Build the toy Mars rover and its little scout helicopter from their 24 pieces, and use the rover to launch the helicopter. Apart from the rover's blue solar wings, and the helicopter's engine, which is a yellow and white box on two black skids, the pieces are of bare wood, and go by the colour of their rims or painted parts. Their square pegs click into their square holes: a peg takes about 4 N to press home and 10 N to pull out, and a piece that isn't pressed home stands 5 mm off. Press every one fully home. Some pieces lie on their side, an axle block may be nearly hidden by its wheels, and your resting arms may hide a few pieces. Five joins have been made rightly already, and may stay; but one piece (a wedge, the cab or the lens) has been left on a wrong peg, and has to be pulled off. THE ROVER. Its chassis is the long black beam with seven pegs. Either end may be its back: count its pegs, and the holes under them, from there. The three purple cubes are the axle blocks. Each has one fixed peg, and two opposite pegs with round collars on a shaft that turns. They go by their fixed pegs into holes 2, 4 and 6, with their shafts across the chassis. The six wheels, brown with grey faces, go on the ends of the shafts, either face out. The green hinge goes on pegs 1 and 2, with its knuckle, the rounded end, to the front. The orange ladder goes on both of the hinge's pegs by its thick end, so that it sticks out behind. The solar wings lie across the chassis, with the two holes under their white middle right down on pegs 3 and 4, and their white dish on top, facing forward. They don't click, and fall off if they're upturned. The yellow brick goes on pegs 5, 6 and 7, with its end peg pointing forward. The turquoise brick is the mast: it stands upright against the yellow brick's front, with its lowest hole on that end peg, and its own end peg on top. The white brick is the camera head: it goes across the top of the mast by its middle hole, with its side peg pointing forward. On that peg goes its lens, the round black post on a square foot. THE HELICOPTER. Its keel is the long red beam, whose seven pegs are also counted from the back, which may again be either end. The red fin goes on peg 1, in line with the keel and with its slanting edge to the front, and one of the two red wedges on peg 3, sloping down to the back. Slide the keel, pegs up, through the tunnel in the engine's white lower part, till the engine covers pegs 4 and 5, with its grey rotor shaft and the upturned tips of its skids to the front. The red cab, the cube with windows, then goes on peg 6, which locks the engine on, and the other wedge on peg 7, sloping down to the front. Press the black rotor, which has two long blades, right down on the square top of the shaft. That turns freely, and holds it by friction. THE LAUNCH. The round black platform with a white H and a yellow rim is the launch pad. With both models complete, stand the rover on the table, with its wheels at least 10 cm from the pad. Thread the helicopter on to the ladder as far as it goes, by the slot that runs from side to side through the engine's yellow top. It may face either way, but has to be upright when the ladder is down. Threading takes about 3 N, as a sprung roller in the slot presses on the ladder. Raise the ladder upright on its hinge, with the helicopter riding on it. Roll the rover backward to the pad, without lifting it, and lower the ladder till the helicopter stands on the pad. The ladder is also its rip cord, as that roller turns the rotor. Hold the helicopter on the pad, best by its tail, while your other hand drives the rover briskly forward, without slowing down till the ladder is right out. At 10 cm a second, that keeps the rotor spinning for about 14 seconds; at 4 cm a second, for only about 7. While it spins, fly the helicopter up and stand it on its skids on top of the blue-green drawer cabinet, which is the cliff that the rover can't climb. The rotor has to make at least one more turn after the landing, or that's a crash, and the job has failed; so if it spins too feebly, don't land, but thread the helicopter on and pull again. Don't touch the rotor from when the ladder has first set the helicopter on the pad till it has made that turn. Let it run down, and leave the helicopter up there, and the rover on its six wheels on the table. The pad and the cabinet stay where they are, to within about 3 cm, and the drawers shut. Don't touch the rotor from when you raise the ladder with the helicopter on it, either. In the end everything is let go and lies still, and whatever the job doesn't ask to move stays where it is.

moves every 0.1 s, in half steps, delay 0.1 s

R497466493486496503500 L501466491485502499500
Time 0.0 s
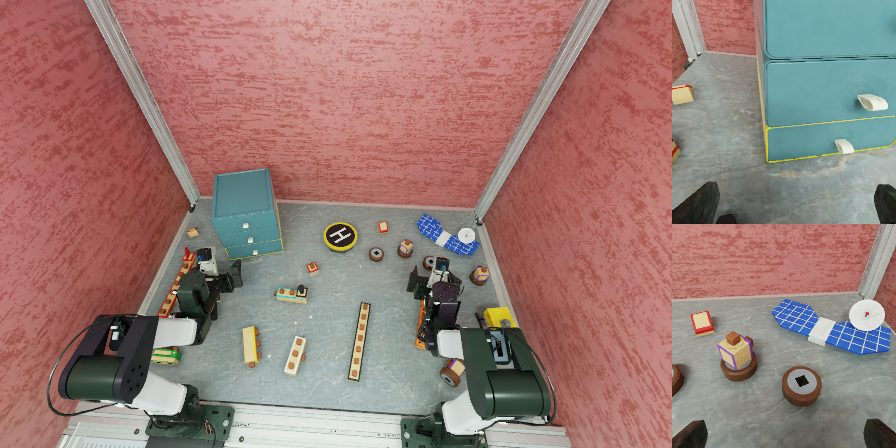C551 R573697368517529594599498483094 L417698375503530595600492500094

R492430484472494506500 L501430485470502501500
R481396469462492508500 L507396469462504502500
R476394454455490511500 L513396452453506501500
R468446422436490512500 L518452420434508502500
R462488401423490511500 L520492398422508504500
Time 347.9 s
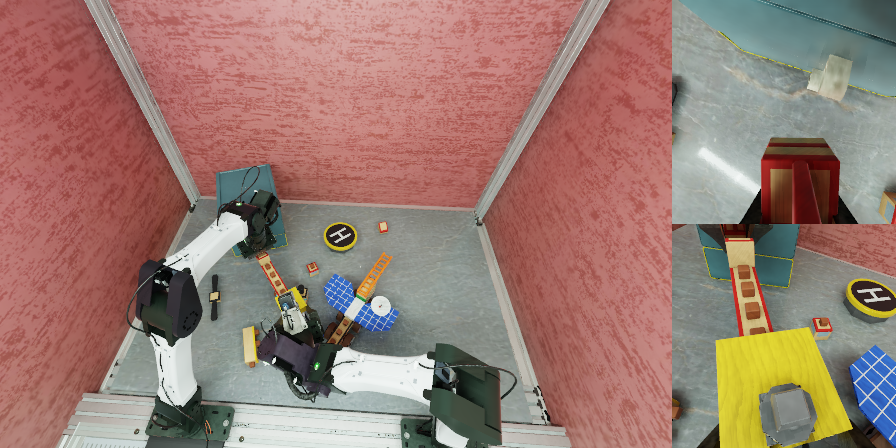C551 R476686330478548585594487531064 L442693382483594529584498554031

hold
hold
hold
L503500501
hold
L502500499
hold
hold
hold
hold
hold
L499502498
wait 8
L499502496
L499502496
hold
hold
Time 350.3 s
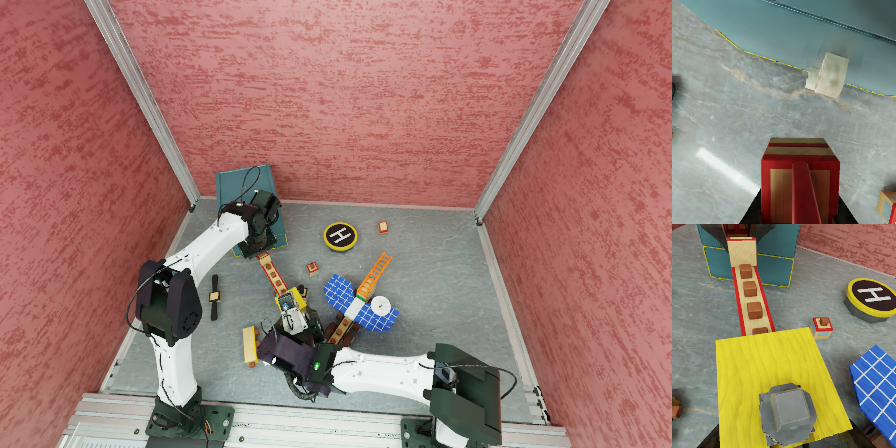C551 R476686330478548585594487532064 L442693382483594529584498554031

L501500497
L500500496
L500500496
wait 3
L500500500
L501502497
L503502497
L502500495
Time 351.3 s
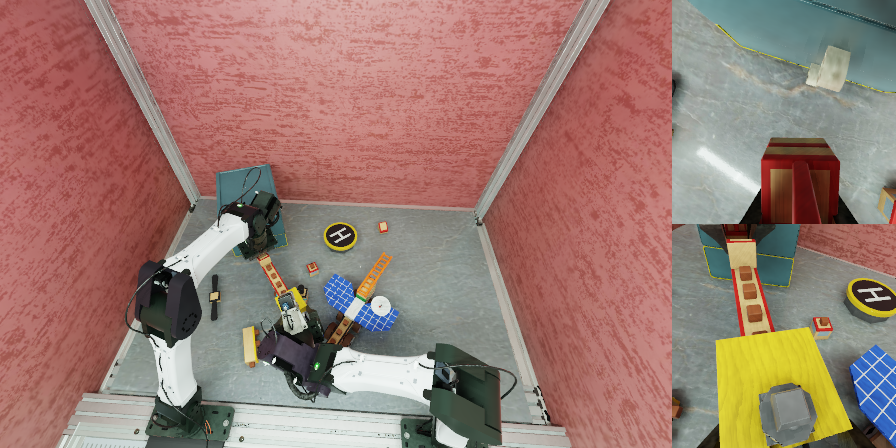C551 R476686330478548585594487532064 L442694381483594529584498554031

hold
L501498497
hold
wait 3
L509500484
R501498504 L520502469498500501490
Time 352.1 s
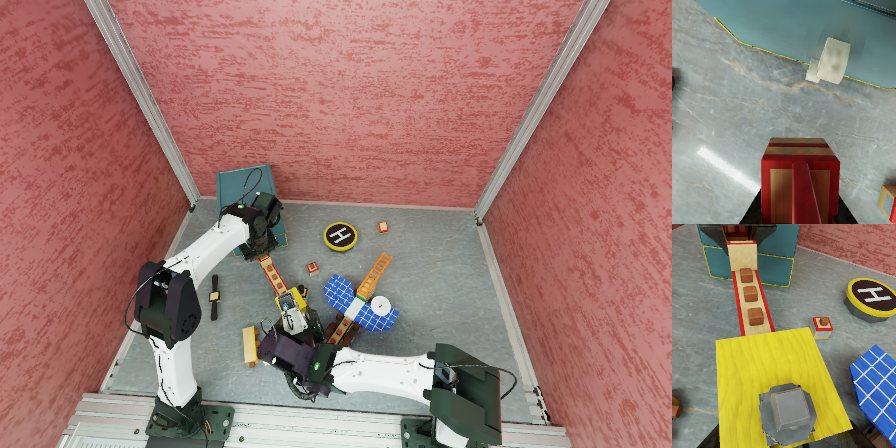C551 R476686330478548585594487532064 L443694380483594529584498554031

R500496504501502502490 L531502454497502499490
R498494505 L535502448495502498490
R495492504502500506490 L534504444495500498490
R495490504502502506490 L532504445492498497490
R495490504502502506490 L531504443492498497490
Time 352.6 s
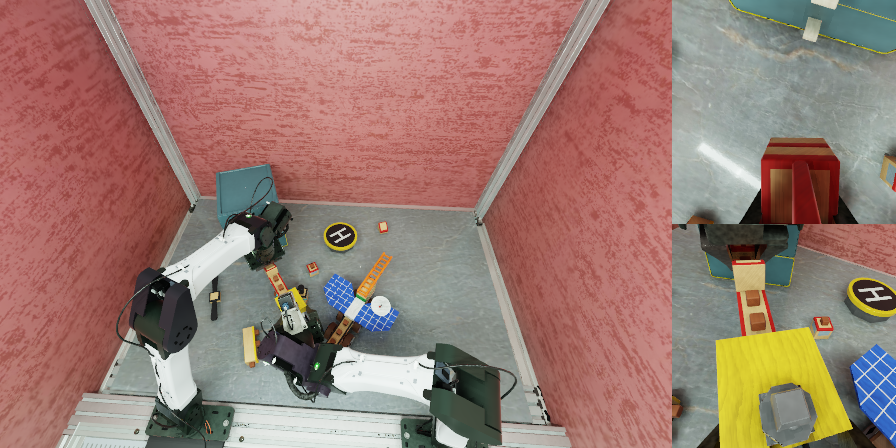C551 R475686330478549585594487532064 L449694372484594529585498553031

R495490504502502506490 L531506443492498497490
R495490504 L533506442492498497490
R495490504502500506490 L531506443494498496490
R493490505 L521506460495498498490
R493490505 L520506462495498498490
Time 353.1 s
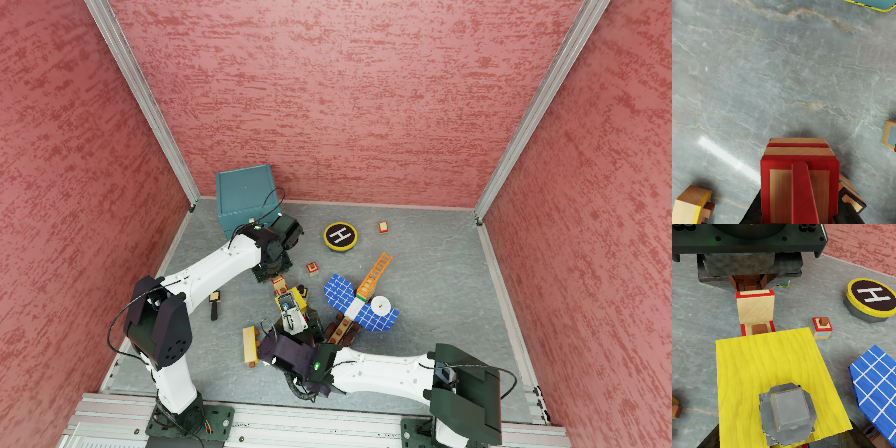C551 R476686330478548585594487531064 L455694362484594529585498553031

R495492504 L519506465493498498490
R495492504 L520508462493498498490
R495492504 L514508471493498498490
R496494501 L511508474493498498490
R496494501 L512508476493498498490
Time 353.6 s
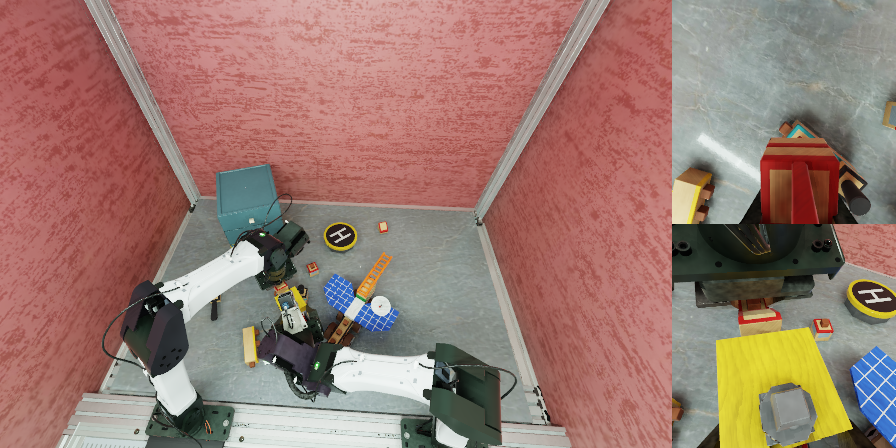C551 R475685330478548585594488532064 L458693358484594529585498553031

R496494501 L515510473493498498490
R496494501 L517510472492500497490
R498496501 L517510472492500497490
R498496501 L516512475492500497490
R498496501 L513512478492500497490
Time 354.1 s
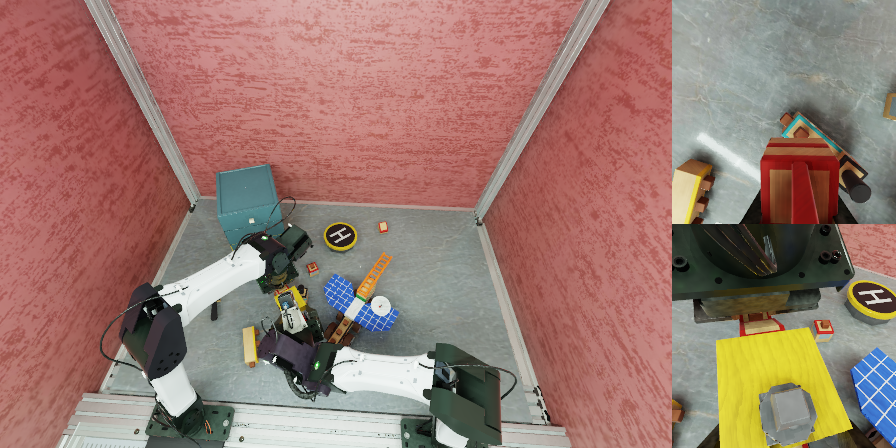C551 R475685330478547585594488532064 L460693355483594530584498554031

L514512480490500497490
L514512480490500497490
L514512480490500497490
L514512482492500497490
L515512483492502495490
L515512483492502495490
L513512484492502497490
L513512484492502497490
L513512484492502497490
L513512484492502497490
L513512484492502497490
L514510486492502497490
L514510486492502497490
R498496501 L514510486492502497490
R498496501 L514510486492502497490
L514510486492502497490
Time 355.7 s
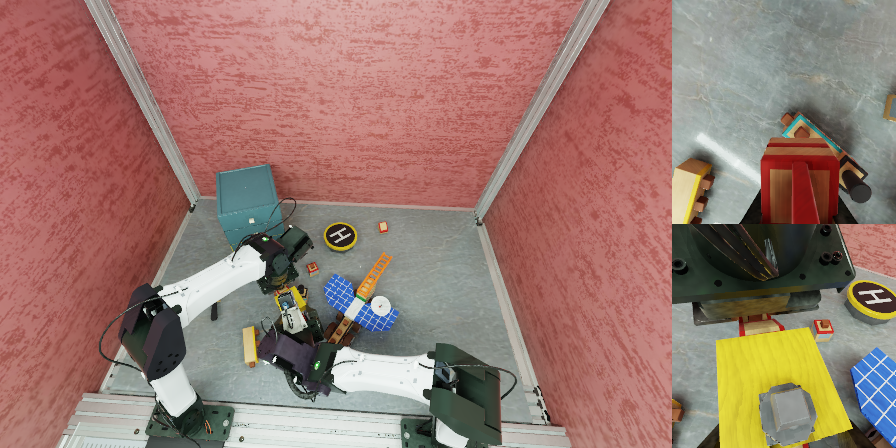C551 R475685330478548585594488532064 L459693355483594530584498554031

R498496501 L514510486492502497490
R498496501501500502514 L514510486492502497490
R498496501501500502514 L514510486492502497490
R498496501501500502512 L514512486492502497490
R506506498 L497508499
R507512495495500493500 L487506511
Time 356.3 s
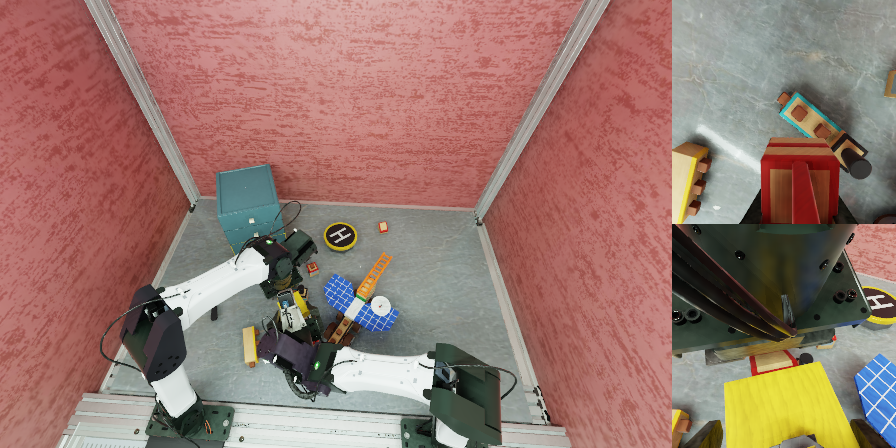C551 R474683331476545586595491531076 L463693351486595526585498553031

R507512495495500493500 L488504513
R507512495492484497500 L491504510
R506514498490468502500 L491502510
R506514498487456505500 L493500509
R500512496488448509500 L494498507
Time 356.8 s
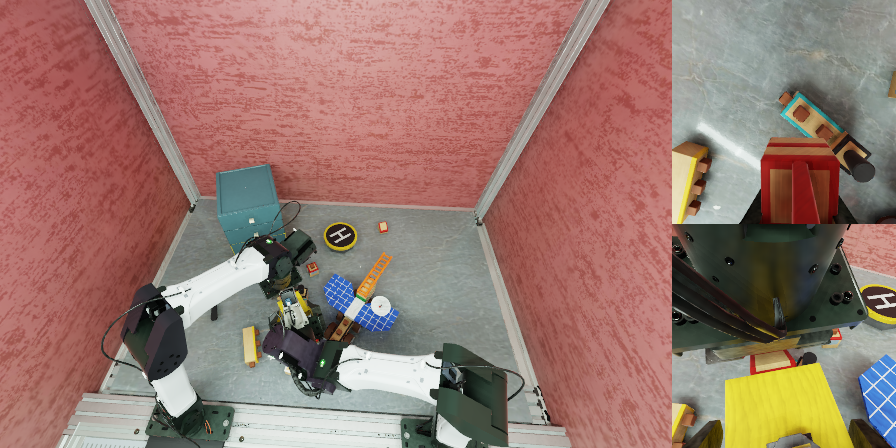C551 R475683332470547583593495537076 L462694351486596525584498554031

R490514491491458505500 L496498506
R486518486496470500500 L495498504
R486518486497482497500 L495498504
R495520487498488494500 L496498501
R500522489498492494500
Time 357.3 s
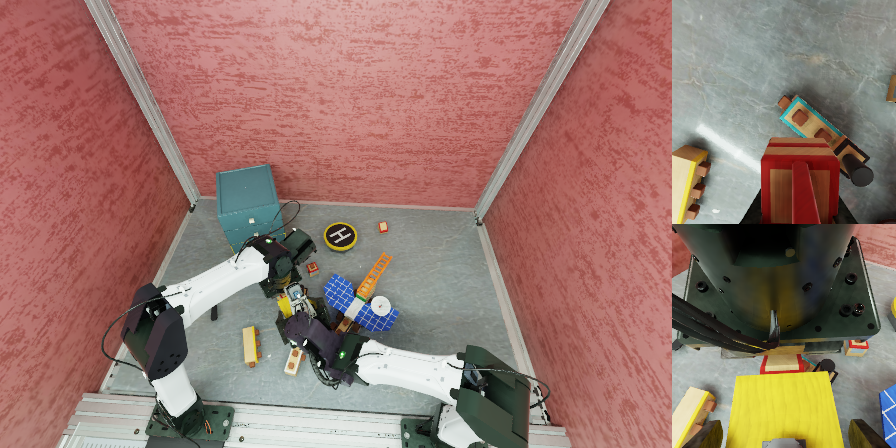C551 R474682332454548574585502552076 L462694352485595527585498553031

R503522492500494494500
R504520494500496494500
R505514496
R502506499
R502504499
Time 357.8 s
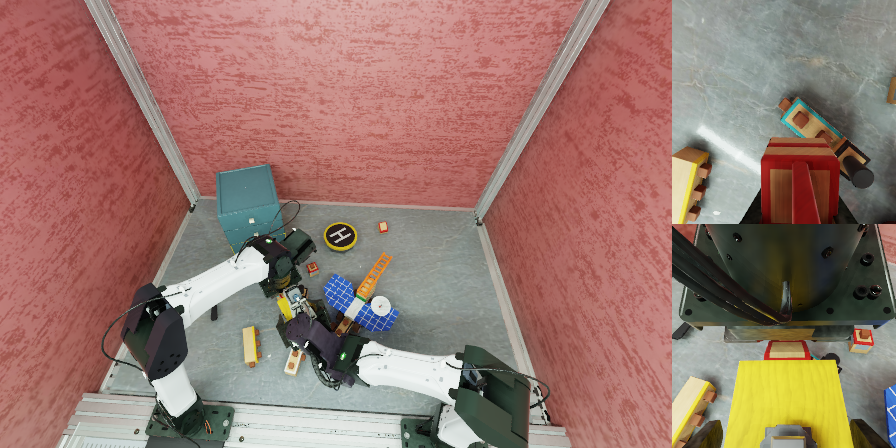C551 R474685331452549573584500555076 L462694352485595527585498553031

hold
R500502500500502500460
R500502500500502500460
R500502500500502500460
R501502502500502500460
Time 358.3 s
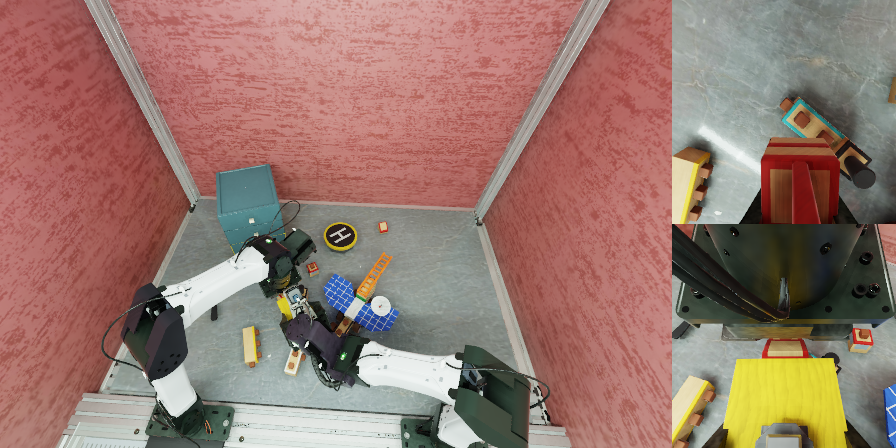C551 R474685331453549573584499555060 L462694352485595527585499553031

R503502501498502501460
hold
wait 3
R500500500 L500500500500500500515
L500500500500500500515
L500500500500500500513
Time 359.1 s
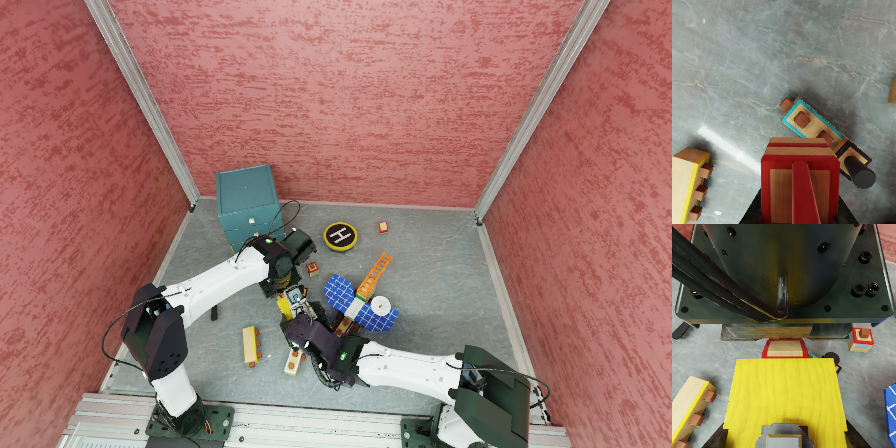C551 R475685331453550573584500555060 L462694352485595527585499553038

R498494501
R494492502
R494490502
R495490504
R495492504
R495492504
R494490502
R494492502
R494492502
R496492501
R497494503
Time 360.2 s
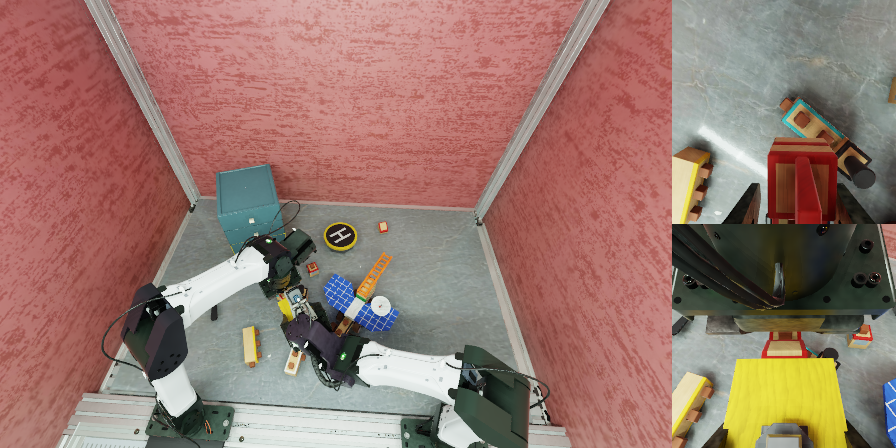C551 R475686331453551572584499554060 L462694352485595527585499553044

R499494503
R498494501
R498496501
R498496501
R499496503
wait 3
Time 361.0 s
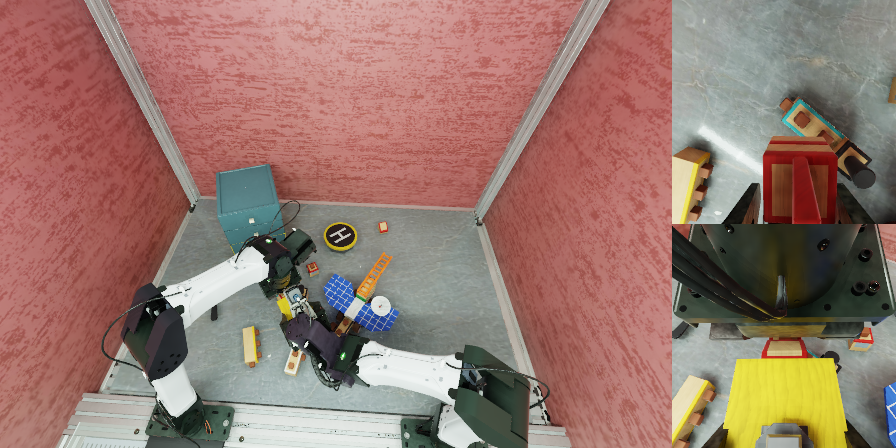C551 R474685331453550573584500554060 L462694352485595527585499553044

hold
hold
L499486503500500500517
L495472504500500500517
L496460506500500500508
L493456503
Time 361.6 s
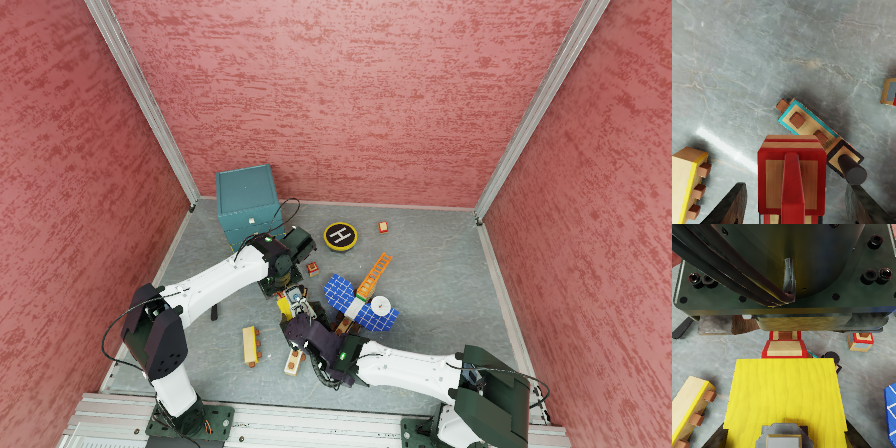C551 R474685331453550573584500554060 L462692353486595528585497553061

L489460500
L486462497495500504500
L485464495493500505500
L485466495493502505500
L475456484494504507500
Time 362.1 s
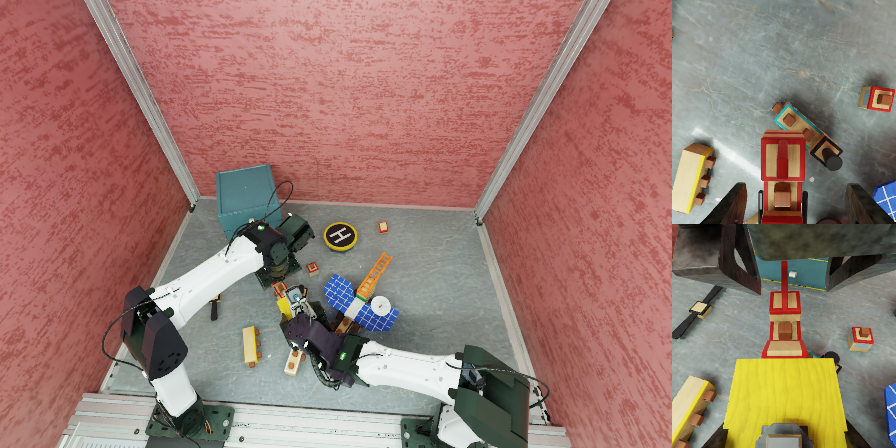C551 R474685331453550573584500554060 L462682355487595530584494554061

L465446471497506508500
L455434462497506510500
L461440466500506506500
L458428463508506503500
L452426459511506502500
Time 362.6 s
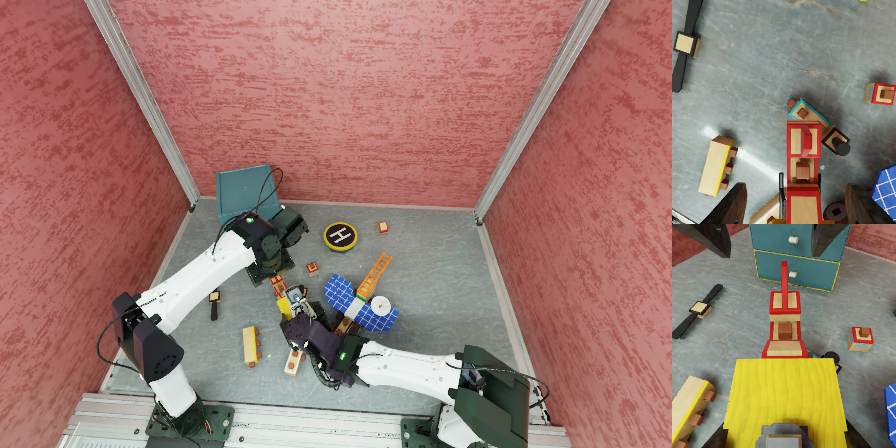C551 R474685331453550573584500554060 L458673351486595529585497552061

L446418455514508503500
L457438465512506504500
R504488500502510499490 L454446460514506503500
R508476499502520499490 L451450457517508500500
R515466501500530500490 L444444449521508498500
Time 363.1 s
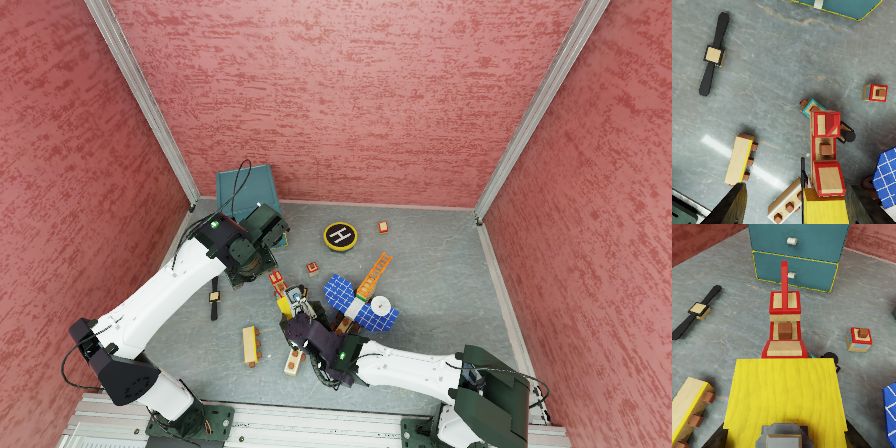C551 R474684331454549574585500553060 L451661345488592536586492550061

R516476498499524498490 L454454460519506499500
R530486501499528496490 L455466455518508502500
R546494503497532493490 L454482447514510508500
R553488503497536493490 L449484436516510509500
R541490501498528494490 L460480453515508505500
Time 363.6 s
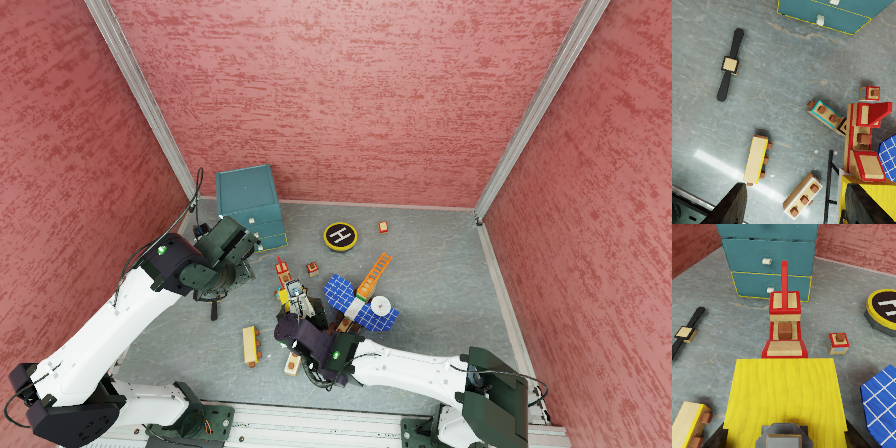C551 R476677332465548580592501539060 L442652335493588547588483545061

R550488502498530494490 L457502450512508508500
R562488504498534494490 L458528448508508514500
R573482506498538494490 L456544436507510517500
R561486502500530494490 L466526457506506510500
R570486503500530494490 L471536470505502513500
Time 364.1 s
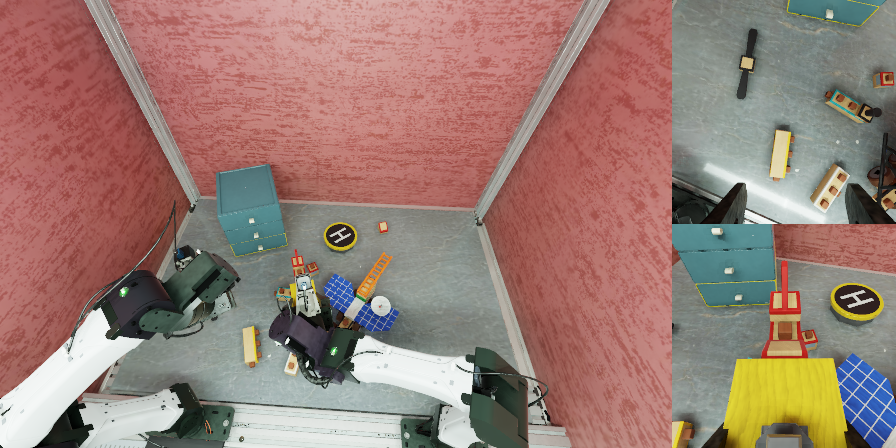C551 R482673334479549585597502523060 L435654322493585553592484536061

R581484505500534494490 L480558476500502522500
R594476509500538496490 L484582470496504527500
R578474506503530497490 L486556482499502520500
R594472509503534497490 L487552490505500513500
R604472509504538494490 L492560497509500512500
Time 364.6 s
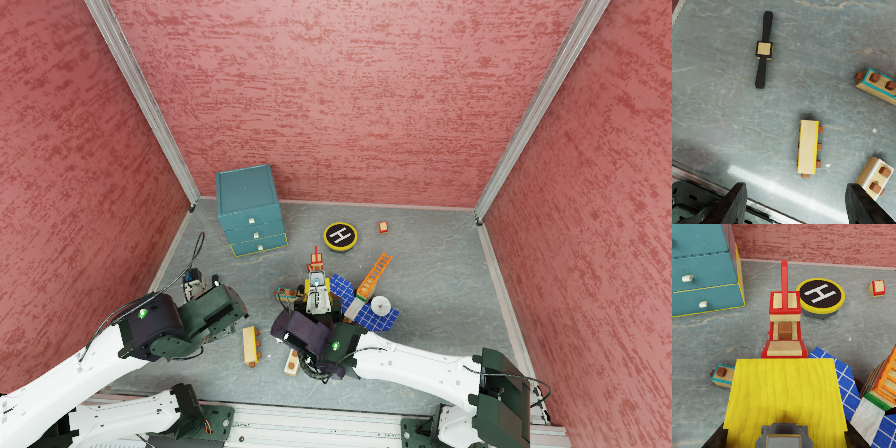C551 R492671335494550586600502506060 L433667316485585551595497533061

R611470510504540494490 L498572494509502512500
R619472509504540494490 L508576503509502507500
R623474506504540494490 L515576511513502501500
R624478505503540492490 L519580516514502499500
R600482502503532490490 L517554515516502496500
